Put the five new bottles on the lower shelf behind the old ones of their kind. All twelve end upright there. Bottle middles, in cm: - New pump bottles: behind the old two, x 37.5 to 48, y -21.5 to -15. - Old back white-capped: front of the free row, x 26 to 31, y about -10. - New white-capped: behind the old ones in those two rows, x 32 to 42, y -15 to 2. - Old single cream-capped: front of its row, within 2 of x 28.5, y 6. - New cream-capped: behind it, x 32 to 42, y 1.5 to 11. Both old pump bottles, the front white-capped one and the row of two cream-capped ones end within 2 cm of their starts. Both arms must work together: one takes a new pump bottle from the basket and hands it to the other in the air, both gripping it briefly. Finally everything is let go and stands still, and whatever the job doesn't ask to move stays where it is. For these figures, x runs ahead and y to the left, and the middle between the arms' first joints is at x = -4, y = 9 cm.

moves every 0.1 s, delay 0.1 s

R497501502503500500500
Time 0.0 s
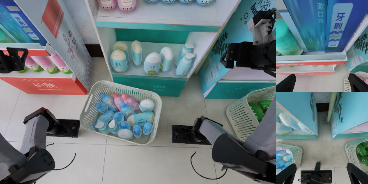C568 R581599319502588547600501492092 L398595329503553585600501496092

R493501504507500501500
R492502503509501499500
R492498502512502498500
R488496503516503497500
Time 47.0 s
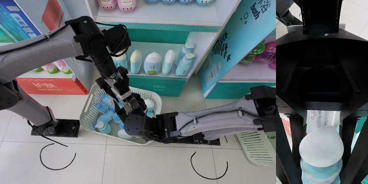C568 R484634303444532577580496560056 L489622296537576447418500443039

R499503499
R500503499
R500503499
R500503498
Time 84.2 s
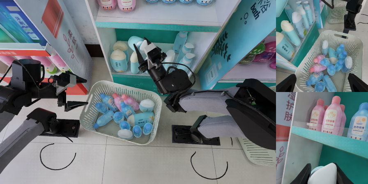C568 R503601345451468581587478543039 L453632306587547513513503401091

R515525530495519491490 L516517503505510507500
R513528526494518491490 L516512505508512506500
R513532526493518491490 L519508504511515505500
R509529522493515492490 L518505503511514503500
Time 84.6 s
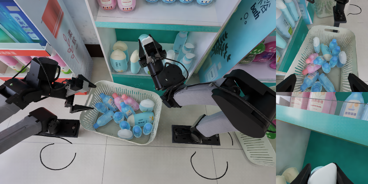C568 R508608355469476592593473524039 L459639302583556495493502400091

R510534522492515492490 L520504503512516503500
R510534522492515492490 L522502504513519502500
R509540526490516490490 L525507501512523503500
R511544527488517488490 L525514500510524504500
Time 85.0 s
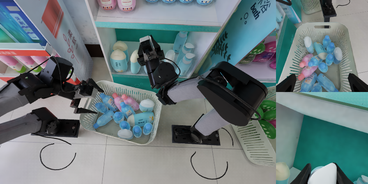C568 R510615360480482596594470514039 L463643299578560483477503403091

R515536530489519489490 L524516498510525503500
R517532533489521490490 L524516498511526502500
R519529536488521493490 L521515496510526502500
R521529536487521494490 L518519492508527504500
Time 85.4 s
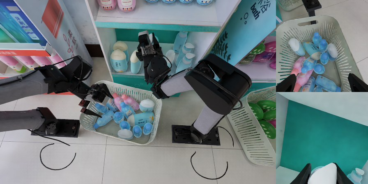C568 R514619369498486599595469498039 L469651296566566465452501412091

R521531534486520494490 L515521490506527505500
R520534532486519495490 L514524489505527505500
R518539529485519495490 L512526487504527505500
R518543526484519495490 L511527485504528504500
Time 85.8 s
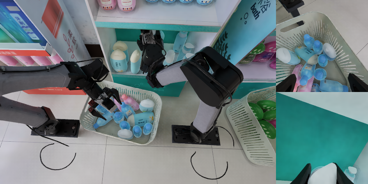C568 R520618379518490598593471479039 L476658293552570451431501428091

R520546523483521496490 L511529484503528503500
R523547521482523496490 L512531483502528501500
R526549514481525497490 L512533479498527500500
R529550507480526498490 L513533475494526499500
